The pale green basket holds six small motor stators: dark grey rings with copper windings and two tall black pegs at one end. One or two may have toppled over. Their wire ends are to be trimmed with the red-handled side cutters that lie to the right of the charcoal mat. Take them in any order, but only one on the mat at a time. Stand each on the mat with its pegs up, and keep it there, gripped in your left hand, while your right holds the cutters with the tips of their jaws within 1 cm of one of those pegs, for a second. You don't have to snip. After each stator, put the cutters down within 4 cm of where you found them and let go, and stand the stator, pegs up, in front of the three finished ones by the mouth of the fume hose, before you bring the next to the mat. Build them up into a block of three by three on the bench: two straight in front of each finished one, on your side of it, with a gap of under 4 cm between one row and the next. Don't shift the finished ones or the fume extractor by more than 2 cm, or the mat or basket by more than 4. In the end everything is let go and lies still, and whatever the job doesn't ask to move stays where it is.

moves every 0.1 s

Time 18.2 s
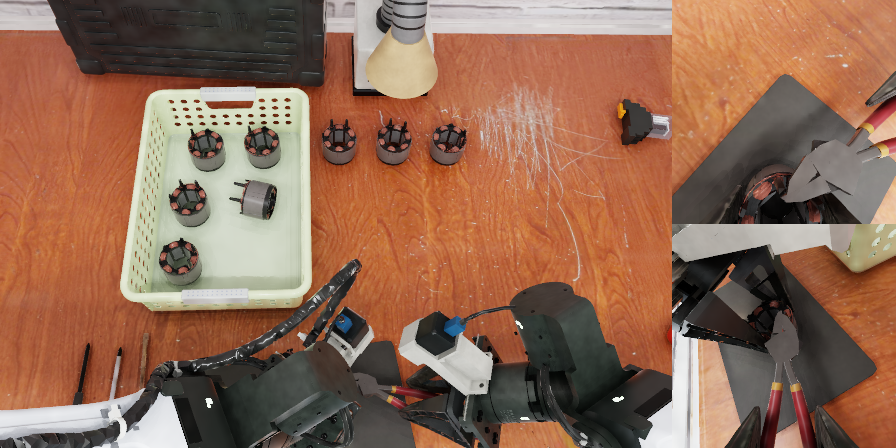C561 R522673288420559508530528591036 L503678291543583536576488436050

R501503499 L500503501
L500503501
L500503501
L500503500
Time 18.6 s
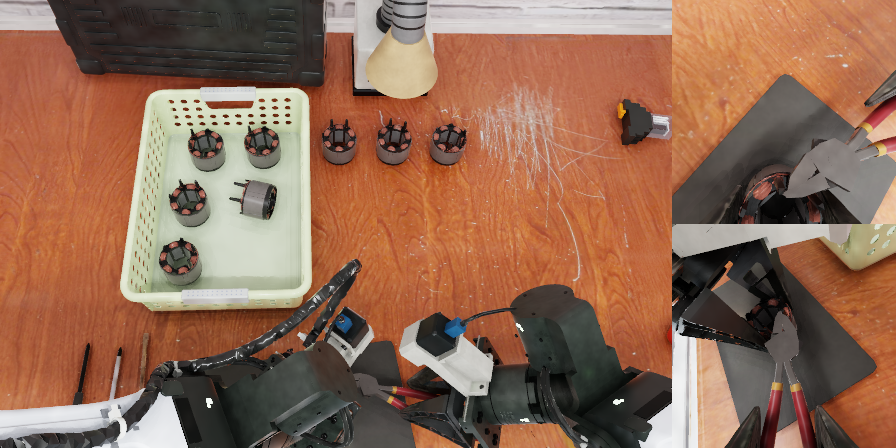C561 R522673288420559509531528591036 L503678291543583536576488436050

L500503500
L500503501
L500503501
L500503501
L500503500
L500503500
L500503501
L500503501
L500503500
R509496490496498499500 L500503501
R517492481493495498500 L500503501
R525491477493496499500 L498492501500500502500
R529493476493497500500 L497482501499500504500
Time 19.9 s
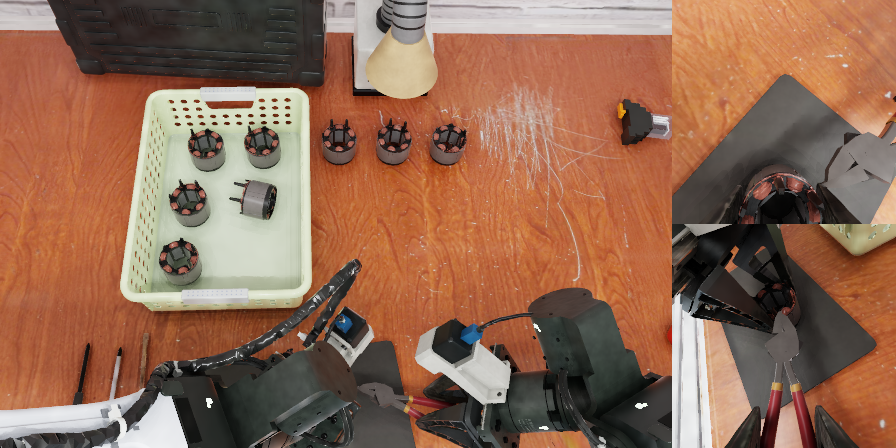C561 R528672285421561508532529590036 L503678291543583535576488436050

R531498485494506497500 L503470505500500502500
R533504491494514493500 L509459509502500498500
R527504503497524492500 L509464509504500495500
R523504514499532491500 L506473507504500495500
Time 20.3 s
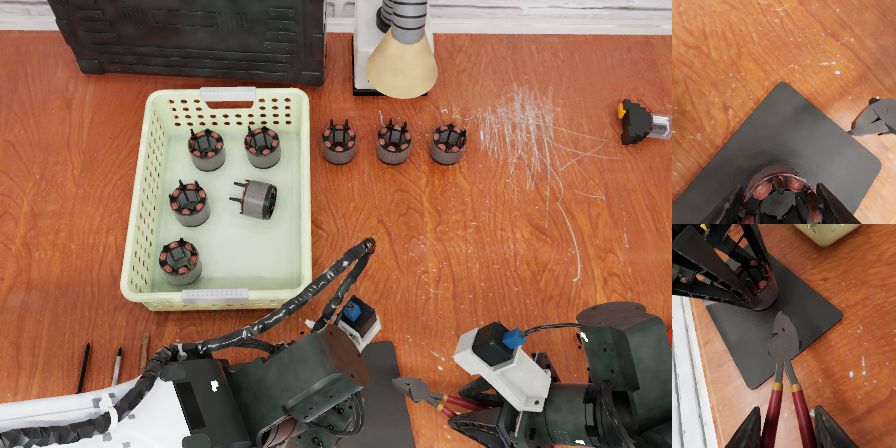C561 R536670285426564521546526585036 L504674292541585533576489436050

R520504517499534491500 L502482504504500497500
R519504516499534492500 L502485504503500498500
R519502517499534493500 L503484505504499497500
R519499518500533494500 L504483505504500496500
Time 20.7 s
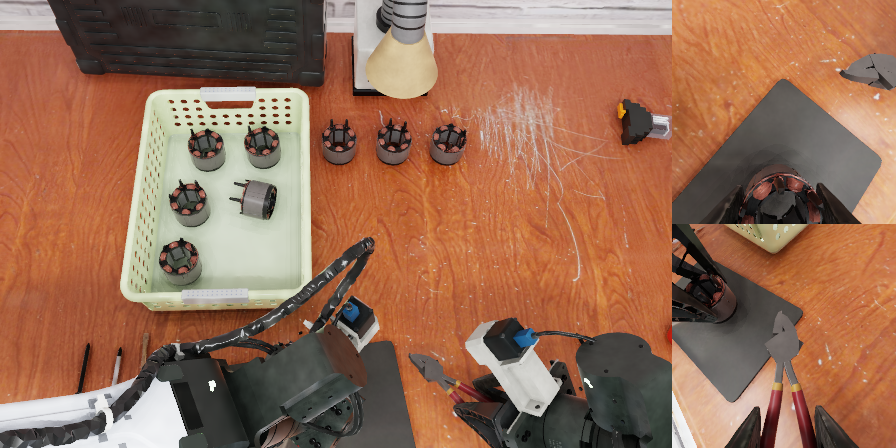C561 R538670288437567540567521571036 L503674291540585533576489436050

R519493520502533496500 L505483506504500496500
R518487522504533497500 L505483506504499496500
R518485521505533498500 L512476516504501497500
R518484522506533498500 L518470526503503499500
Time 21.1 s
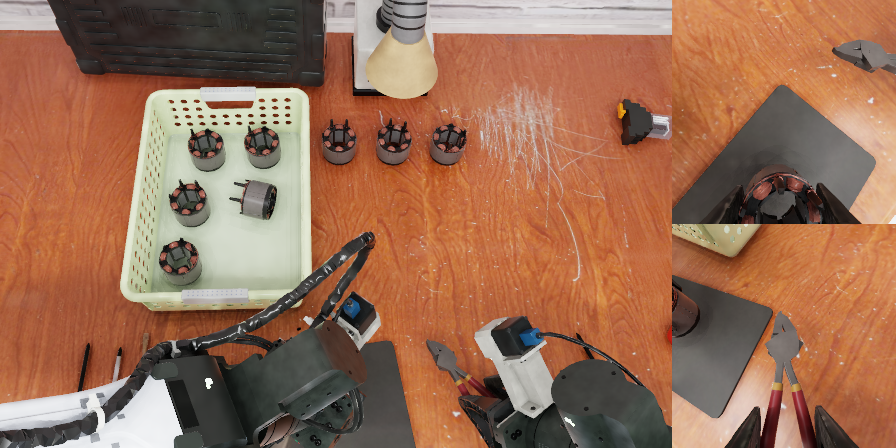C561 R541671290452570553583517553036 L505670293542584534575489435050

R519483522506535498500 L531474547504504500500
R519482522506536498500 L538486560504504501500
R520483520506538497500 L535504562502504505500
R521483520507539497500 L530511558501504507500
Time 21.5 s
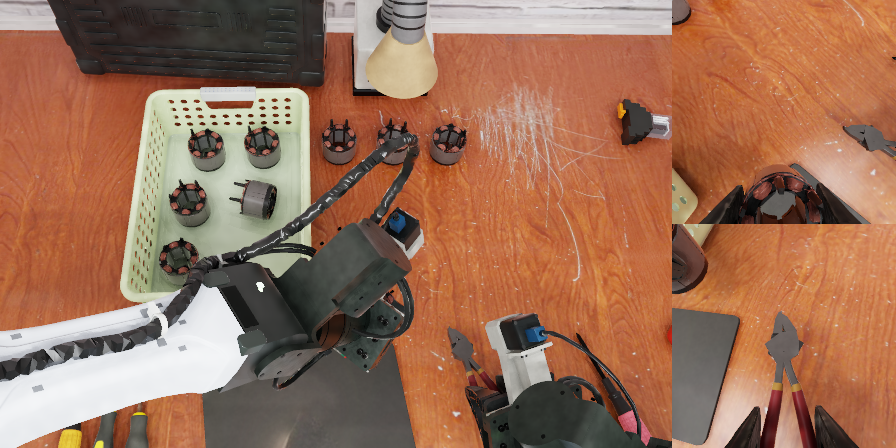C561 R544671292471573562595511530036 L516664314542582538575492435050

R521484519508540496500 L529507552500504506500
R521484518508541495500 L530503550501504504500
R514484518508538497500 L528502547501503503500
R508484519508535499500 L525505544500503504500
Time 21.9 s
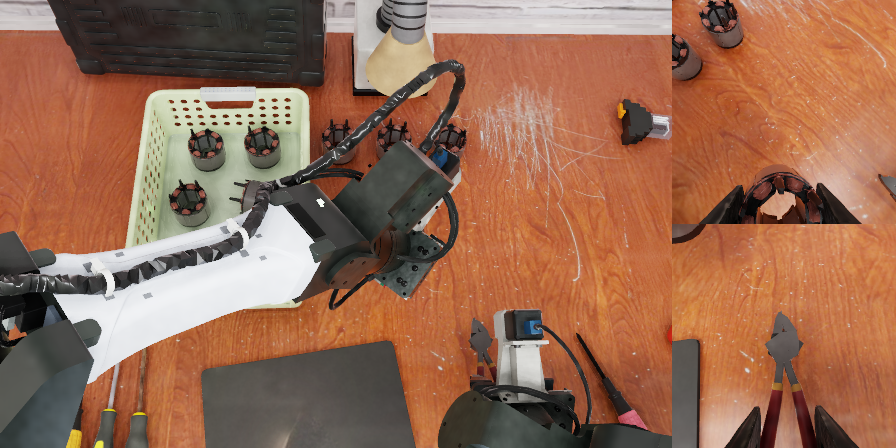C561 R546672294498576565600504499036 L526663332540582540575496434050

R511502513507525498500 L522508540500502505500
R514518507505515495500 L520509538499502505500
R513514505504508495500 L518510534499502505500
R509503505505504496500 L516510532499502504500
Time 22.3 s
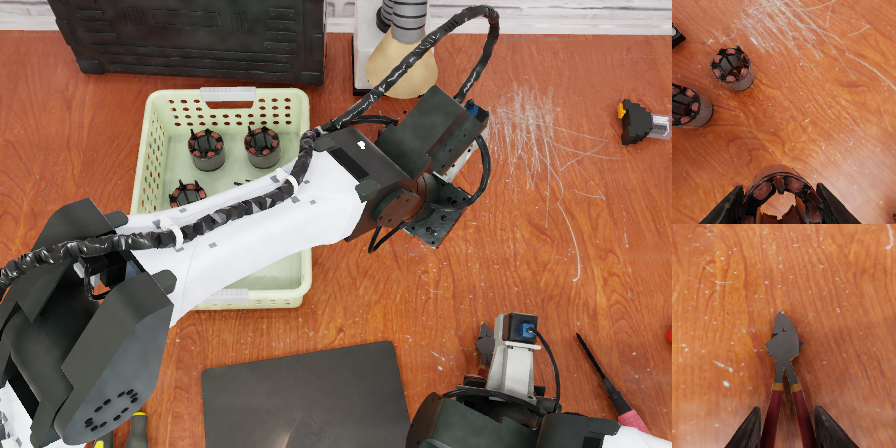C561 R547679294509577564599501485036 L534662346539582542575499433050

R504491508506503499500 L516509530500501503500
R504490508506503499500 L517509529500501502500
R506490507506503498500 L520517527501501500500
R507491507506503497500 L521526524502501498500
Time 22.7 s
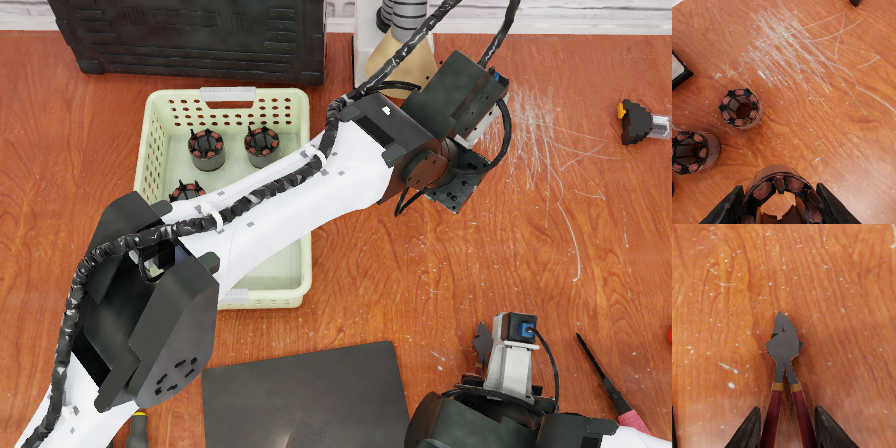C561 R547679295508576564599503485036 L540662356540580544575500433050

R507491506506503497500 L512542513499501501500
R508491506505503497500 L506552505497501504500
R508491506505502496500 L504538502497501503500
R507492505504502496500 L505520503
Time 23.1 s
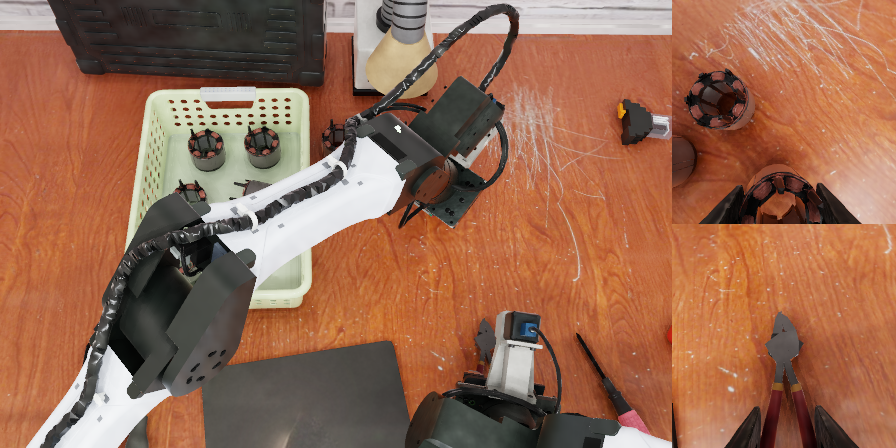C561 R547678295509575566599502484036 L541676357535584541574501433050

R505494504503501497500 L506505505
R503496503 L506498505502500497500
R500497502 L506500504502500497500
R498498501 L505502504
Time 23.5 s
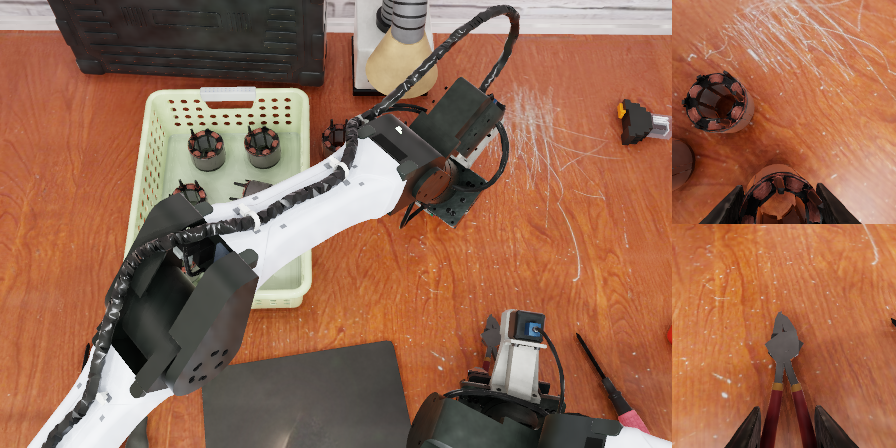C561 R549677296511573567599501483036 L541675358536583542574501433050

R498499501 L504502503
L502504502
L501505501
L500506500
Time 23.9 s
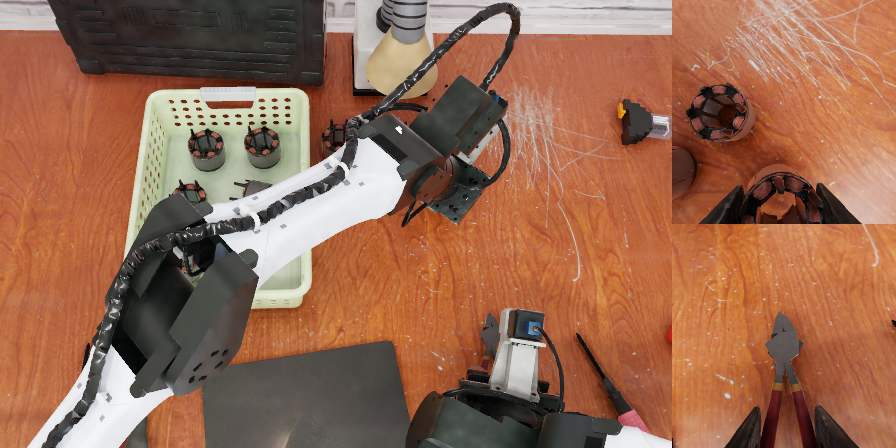C561 R548676296511573568599501483036 L543674359538582543574501433050

L499506499
L498507499
L498506498
L498504498
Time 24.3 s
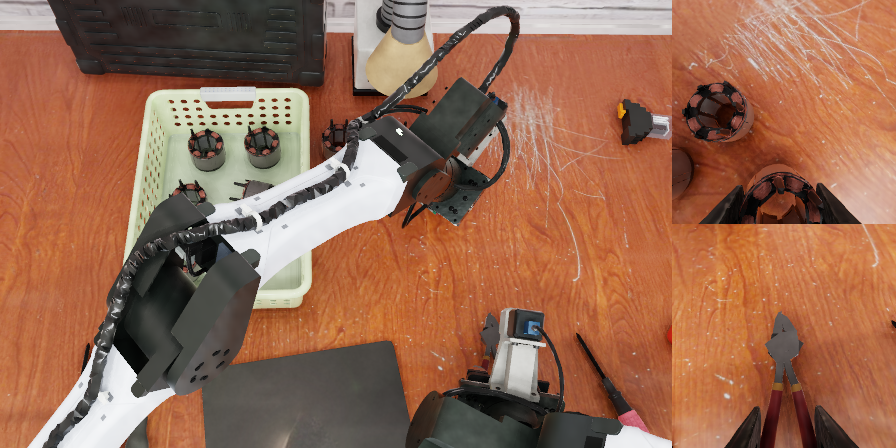C561 R548676296511573568599501483036 L542676358538582543574501433050

L498502499
hold
hold
hold
R498509501502501502500 L503501503
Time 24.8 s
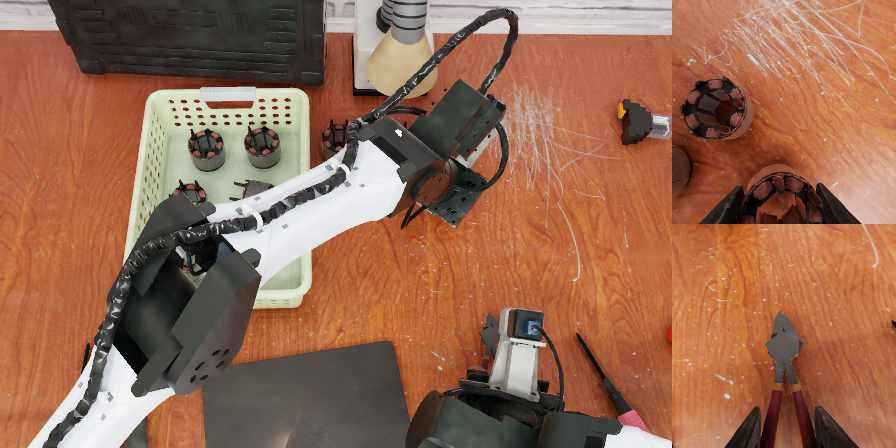C561 R548676296511573568599501483036 L542676358537582543574501433050

R497517503503501503500 L507503507501500499500
R500521501 L505512505500500499500
R505522498501500499500 L501518501499500501500
R505516498 L495520495497500503500
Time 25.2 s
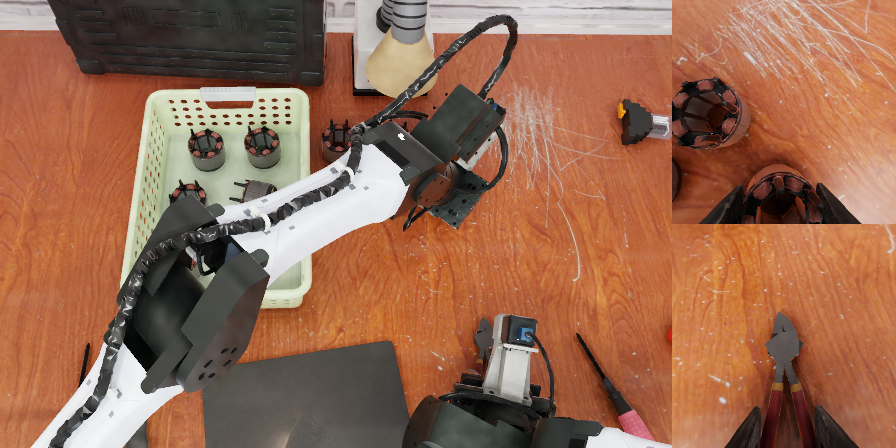C561 R547681297510572568599502483036 L543679359538582542574501433050

R505514498500500499500 L490528490494500506500
R506512496498500497500 L491527490494500506514
R508511493496500496500 L491527490494500506508
R508509493496500496527 L489527489494500507500
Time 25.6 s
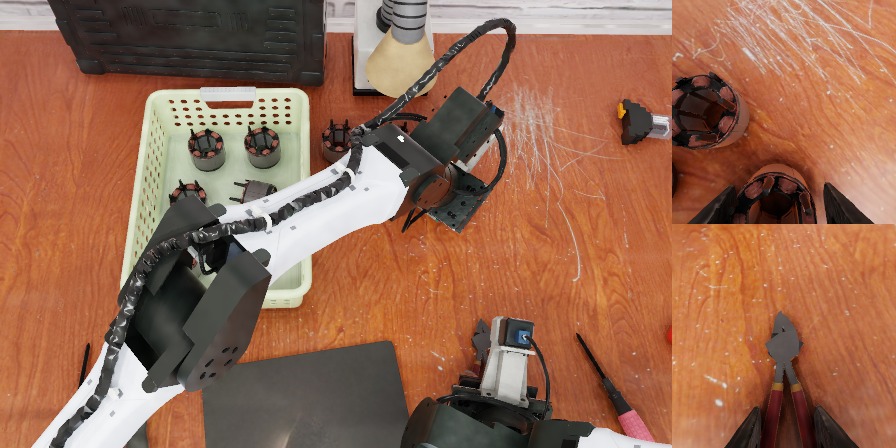C561 R547683297510572569599503483040 L543681359537583542574501433059

R508509493496500497527 L489524488494500507500
R512509492496501495517 L488504487494500507500
R516510490495502493500 L487484486494500507500
R517500485497502492500 L486460483495501506500
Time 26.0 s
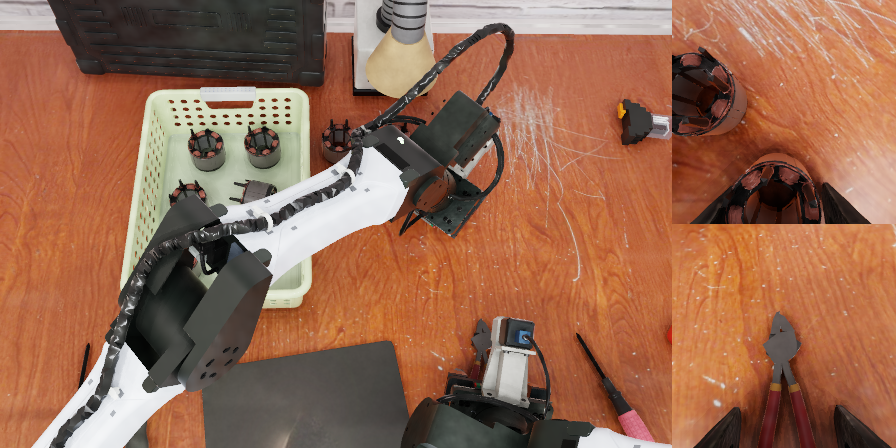C561 R548683296511572568598502483061 L541682358534586539574501433058

R516489481498503491500 L487434482496503504500
R512480479500503493500 L479417479497508502512
R508474480502503495500 L472404478498513501512
R503475481503502498500 L454425472495519504507
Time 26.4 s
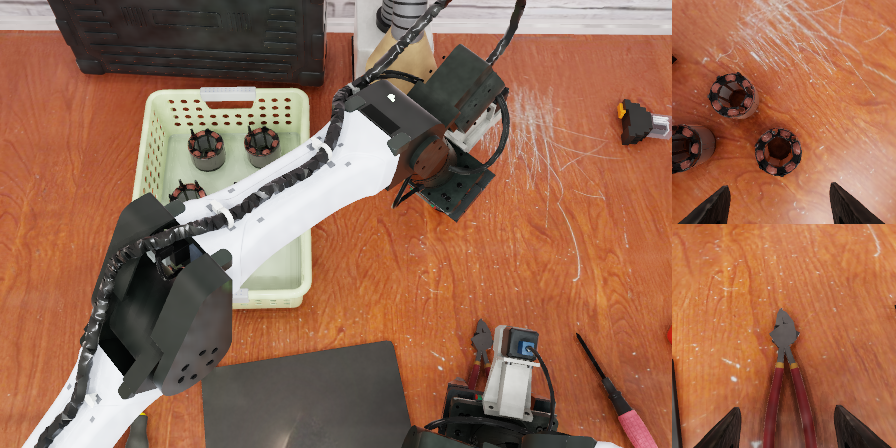C561 R546676292511571570599502483061 L537661355537586536569501428069

R497477482503500499500 L439454469492524507500
R503489487501501498500 L422485462488527513500
R511499492499502496500 L414503456485530517500
R517505495498503494500 L413504453485532517500
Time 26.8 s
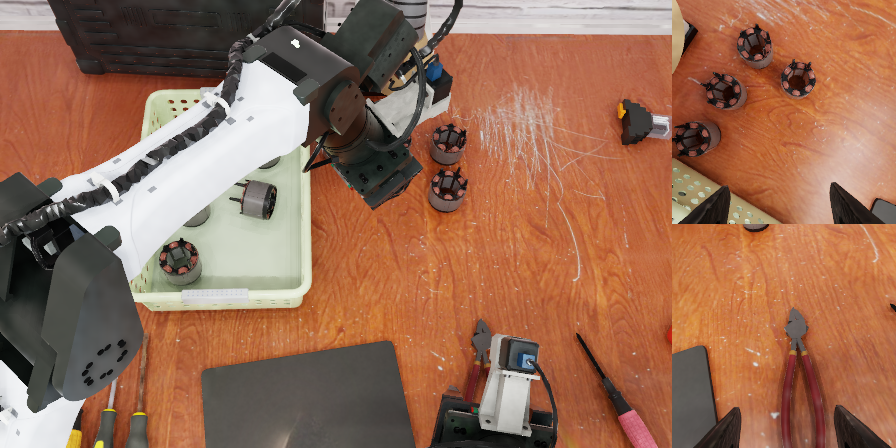C561 R543671289508570571599505484061 L514654349534592521553500415069

R515506495498502494500 L415497451485534515500
R514506495498501495500 L415489452486534513500
R513505496498501495500 L415486452486534512500
R513505496498501495500 L414488453486534514500
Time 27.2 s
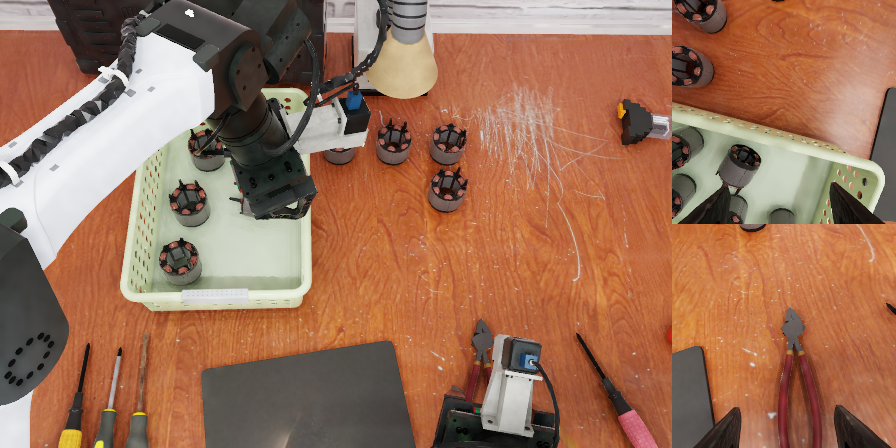C561 R544671289509570571598504483061 L487653342525597504529497404069

R512506496498500495500 L413490454486534515500
R511505496498500496500 L417495458488531514500
R509505497499500497500 L420498462489529514500
R505503497 L445507469491520509500
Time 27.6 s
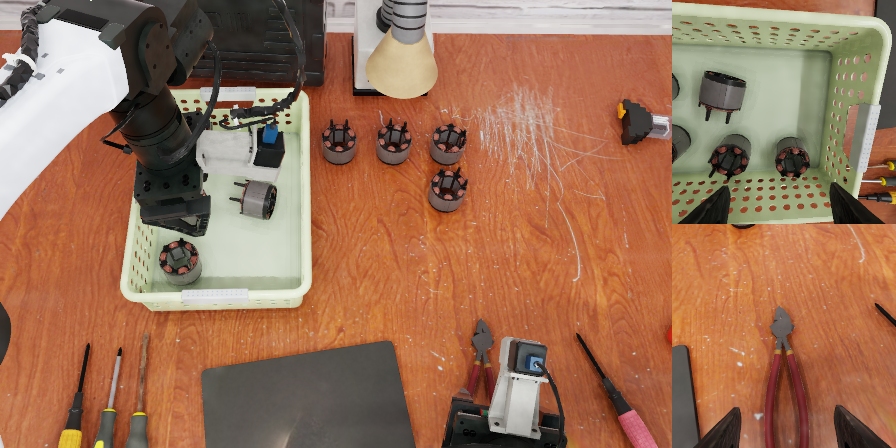C561 R546672288512570571598501482061 L463653337513599493506493400069

R502502498 L470514475493512505500
L487511478494507503500
L496503483496505501500
L498494487497503501500
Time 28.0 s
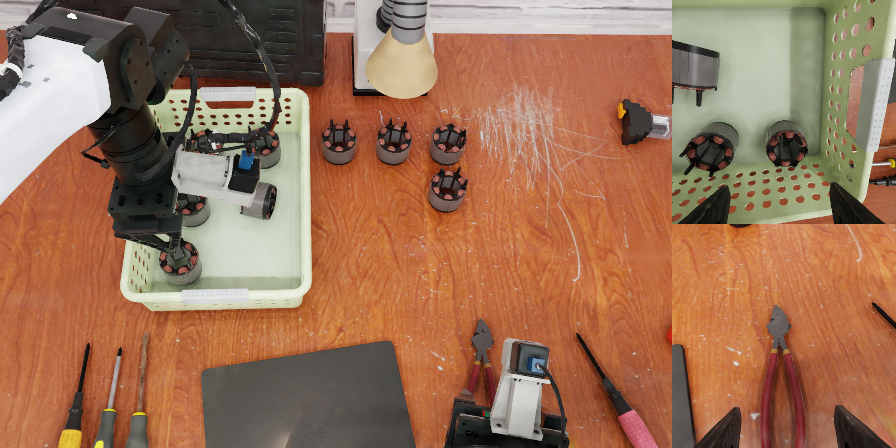C561 R547672288512570571598500482061 L458658335511599490500490400069

L498492486496502501500
L497492484495502501500
L497492483495502501500
L497492484495501501500
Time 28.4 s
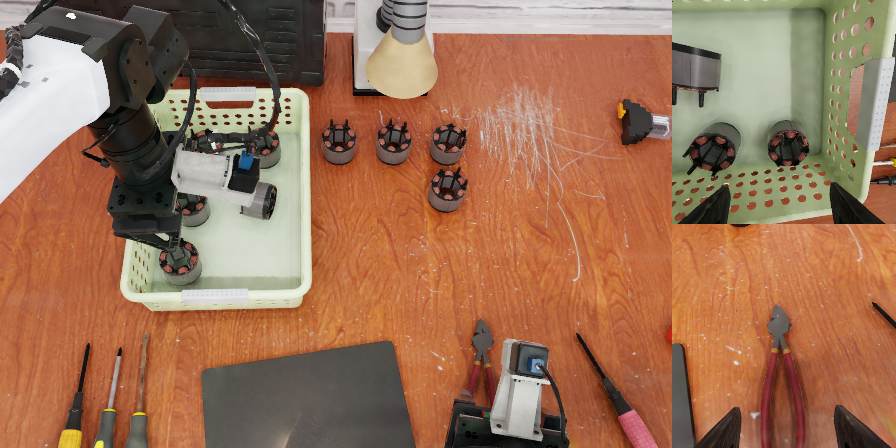C561 R547672288512570571598500483061 L458658335511599490499491400069

L497494485495501501500
L498497488496500501500
L499500492497500501500
L500501495
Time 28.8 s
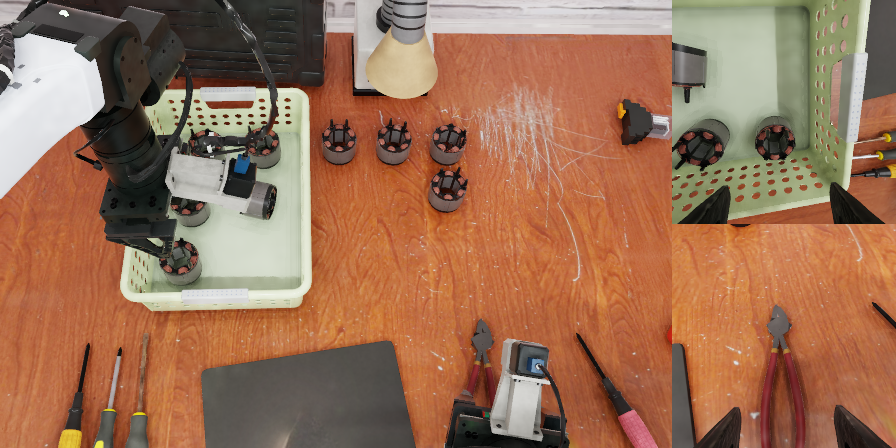C561 R547672288512570571598500483061 L457656332510599487498488401069

L501501498
hold
hold
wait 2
R494514500500499502500 L500516506503500499500
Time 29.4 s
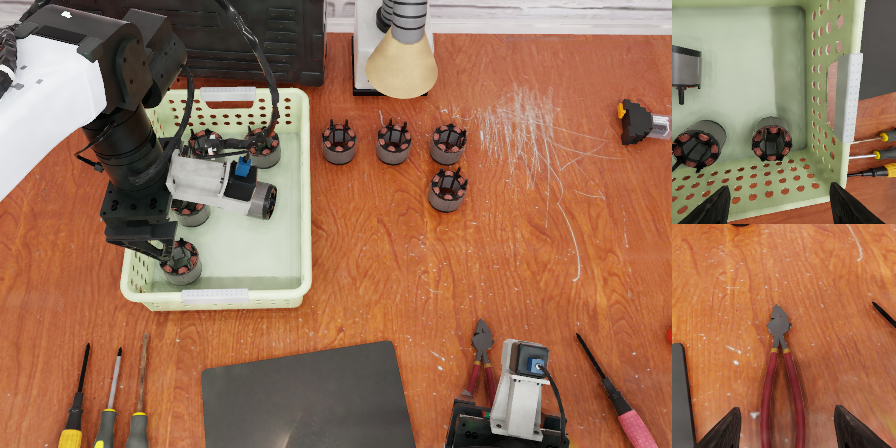C561 R547673288512570571598501483061 L458657331510599487498487401069

R488527501501499505500 L500530511505500498500
R491531501500499503500 L500543510504500499500
R493526501500500503500 L501546512505499499500
R495517501500500502500 L501541511504500499500
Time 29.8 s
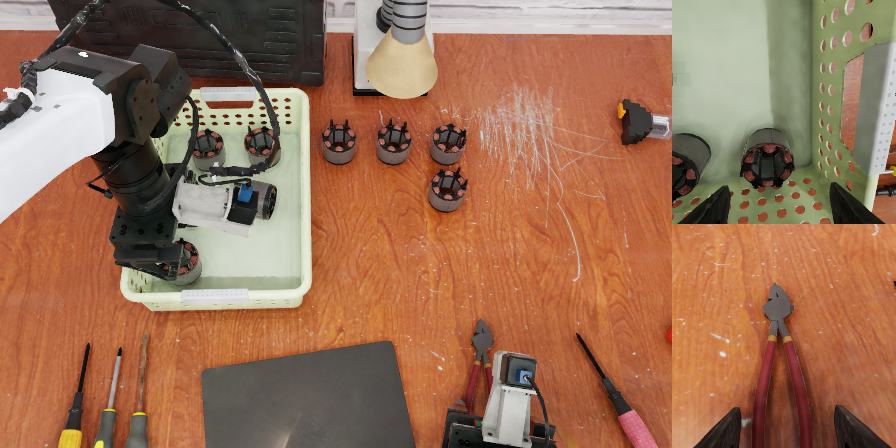C561 R547682287512570570599500483061 L457667330510599487498487401069

R500514501500500499500 L500537509502500499500
R499508501500500499500 L499531507500500500500
R496503501 L499528503498500501500
R497503500499500500494 L499519503499500500494
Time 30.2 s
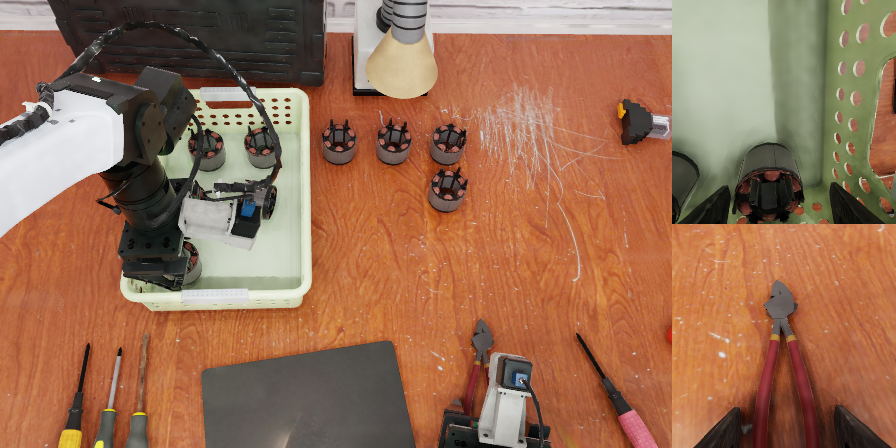C561 R546683288512569571599500483061 L457674330510599487498487401068

R497503499499500500494 L499512505500500500494
R497503499498500500488 L499508506500499500488
R498503499498500500492 L500508506500500500488
R498503499 L499508505499500500492
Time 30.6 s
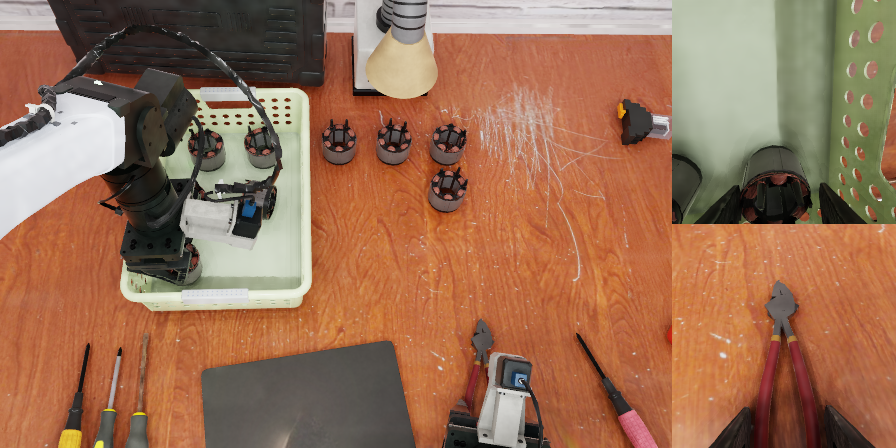C561 R546683288512569572599500483049 L457675331510599489498489401054

R498503499 L499507502
R498503499 L498507502
R498503499 L499507501
R498503499 L499507501
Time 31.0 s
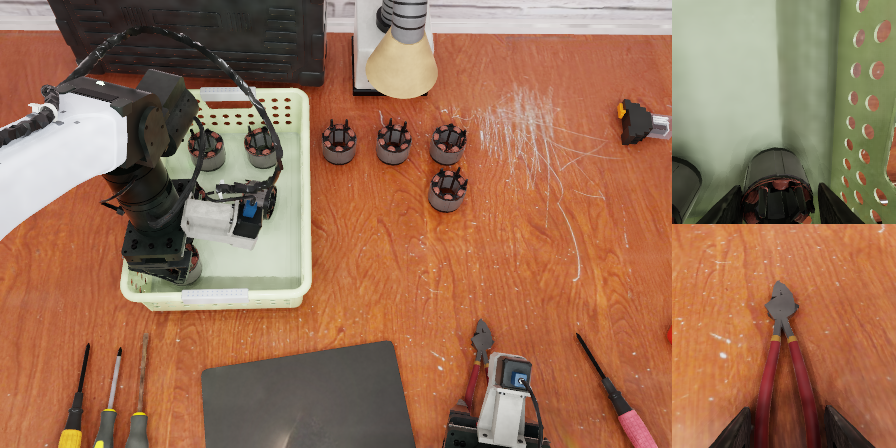C561 R546683288512569572599500483049 L457676331510599488498488401053

R498503498498500500494 L499504501498500500494
R498503498498500500494 L499501501499500500494
R499503498498500500488 L499500500500500500488
R499503498498500500488 L499500499500500500494
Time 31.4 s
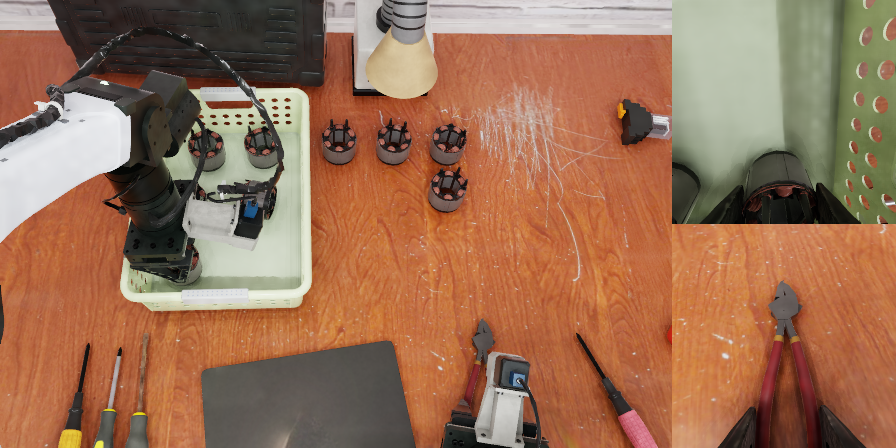C561 R546683288512568572599501483041 L457677331510599487498487401049

R500503498498500500488 L499500499500500500494
R500503498498500500494 L499500499500499500494
R500503498498500500494 L499500499500499500504
R500503498498500500494
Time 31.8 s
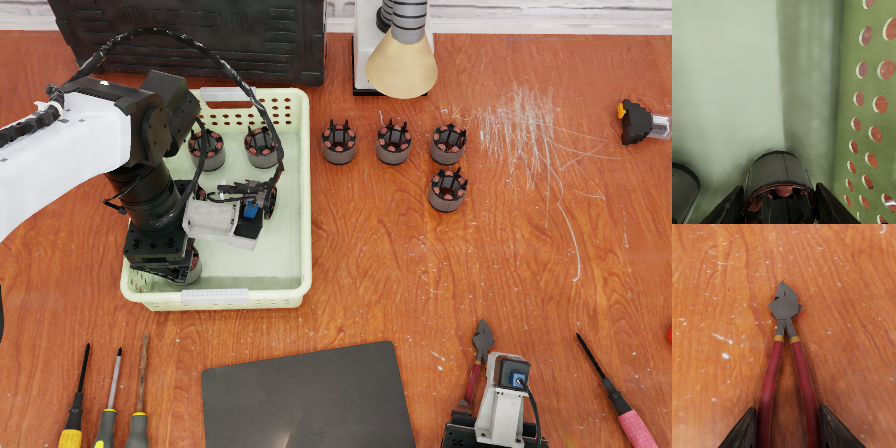C561 R546683288512568572599501483041 L457677331510599487498487401049

R500503498498500500504
R500502498
R500502498
R500502499
R500502499
R500502499
R500502499
R500502498
R500502498
R500502499
R500502499
R500502499
R501491500500500498500 L500481496498500500500
R502480502501500497500 L499463492497500500500
R502473502501500497500 L500455497499500500500
R502468503502499498500 L503450509504501499500
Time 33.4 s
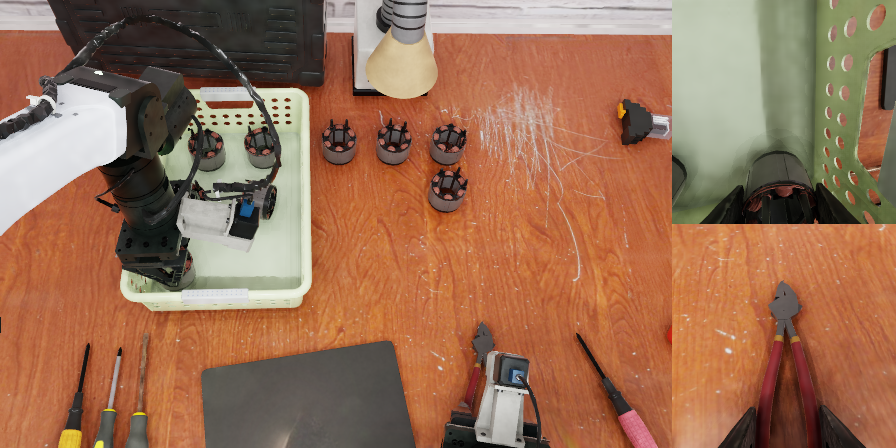C561 R545681287512571569599500483041 L456672329508598482499482402049

R501464506505497498500 L504462512506501498500
R500463507505495498500 L503477507505501499500
R502472508505492498500 L501486503
R503480508505489498500 L501488503503501499500
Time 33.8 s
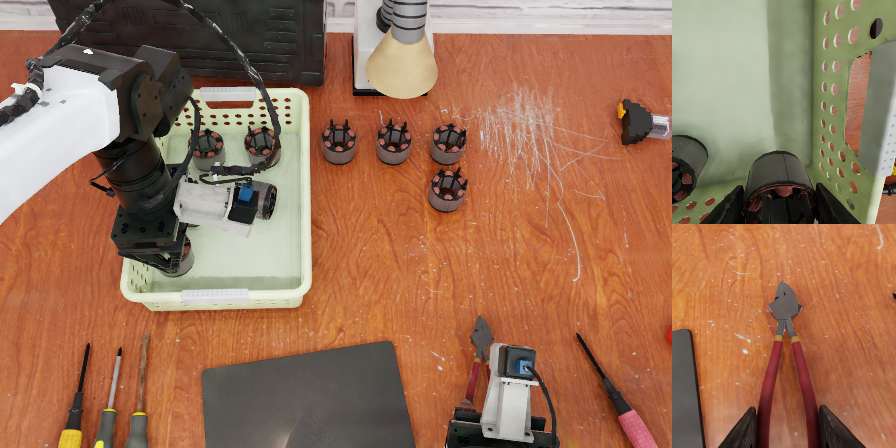C561 R544674287507573568599502489041 L457667330509598484498484401049

R504485508505487498500 L502488504503501499500
R506489508505486497500 L502488505504501499500
R504488509506486498500 L502488505504501499500
R501487509506486499500 L502488506504501499500
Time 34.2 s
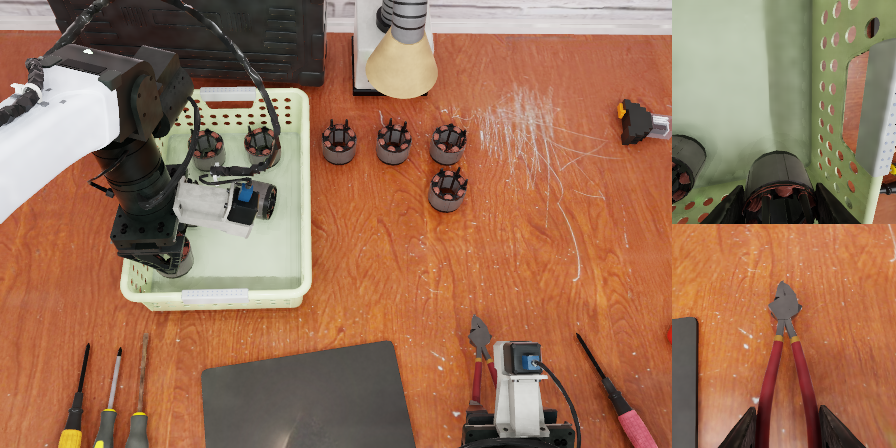C561 R546673287498574567600500503041 L457667330509598484498484401049

R500486509506486500500 L500468498500500500500
R500486509506487500500 L498448491497499501500
R499486509506487501500 L506433489500494500500
R498487509506486501500 L514429485502490499500
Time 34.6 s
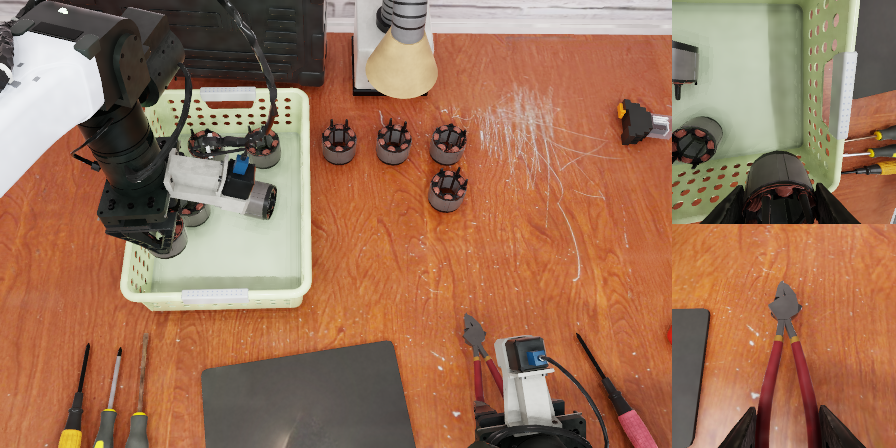C561 R547672287488574566599501516041 L457652330509599486501486401049

R498487508506486501500 L528457471503483498500
R497486508506485501500 L542486461502479497500
R496486507506485501500 L548512448500475497500
R496486507506484501500 L550523450501473496500
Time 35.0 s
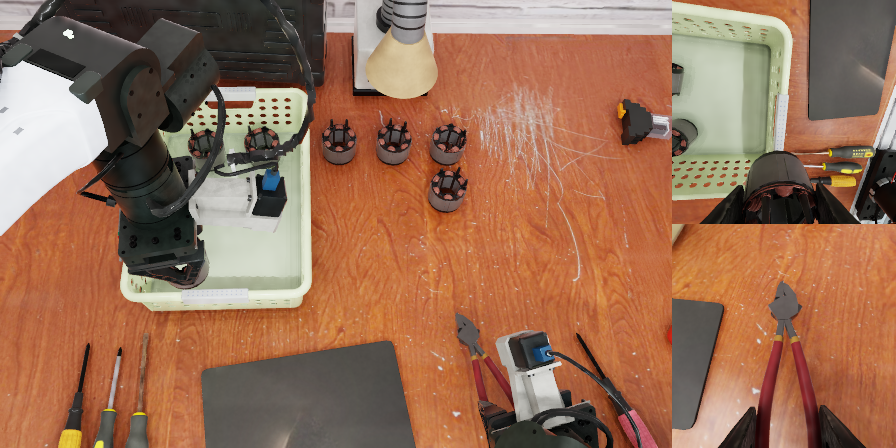C561 R547670287478574564595503530041 L468646314510599489516488402049

R496485507506484502500 L553526458503470495500
R496484508507484503500 L556525465506468495500
R496482508508485503500 L563527476506466494500
R495481508508485503500 L568530484505464494500
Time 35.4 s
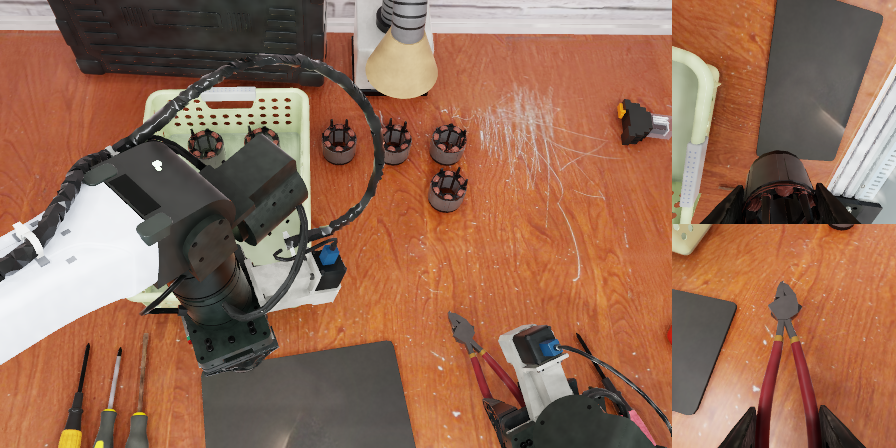C561 R548668288468573561591504542041 L483654297512599492538488408049

R494479507508486503500 L576528496506464492500
R494477508509487504500 L585528504506465491500
R493476508510487504500 L563541505504475494500
R493474510510487505500 L542548504503484497500
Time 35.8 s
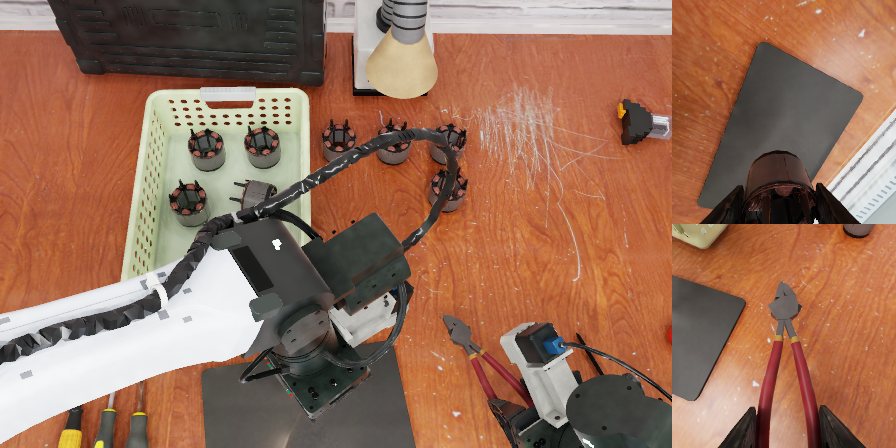C561 R549667288462573557585504552041 L501664291515599497559488420049

R493473510511488505500 L521540506502491498500
R493471510511488505500 L509533506502495499500
R492470510512487505500 L508526507502498499500
R493470510512487504500 L509522508503499498500
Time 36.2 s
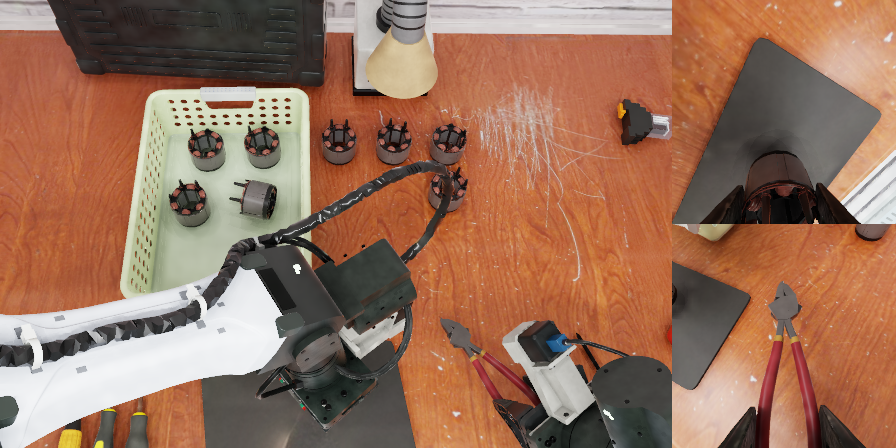C561 R550667289457573553581504559041 L502672290514599496563488424049

R494470511512487504500 L508523508503499498500
R493469510512487504500 L506524506
R494471510512486504500 L503521505502499501500
R494473509511486503500 L503517505501499502500
